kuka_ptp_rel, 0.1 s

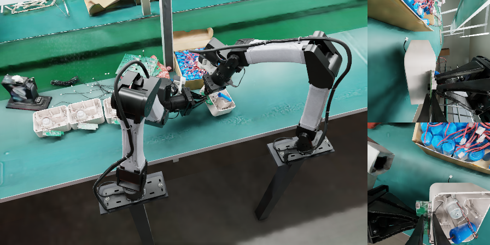R joints 43 98 71 -42 -3 29, 276 -33 97, 22 30 -93, 28 -93 -23, 11. L joints -33 108 31 57 48 -67, 261 -10 83, 13 -97 -22, -11 -24 97, 2. Camera -443 269 1004, 55 -16 -82, -27 -96 0

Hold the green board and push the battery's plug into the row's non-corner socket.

R: PTP_REL {A1 -0.18, A2 -0.24, A3 0.47, A4 -0.62, A5 -0.06, A6 -0.15}
R: GRIP(13.4)
L: PTP_REL {A1 0.04, A2 0.12, A3 0.05, A4 0.17, A5 0.12, A6 -0.01}
L: GRIP(0.0)
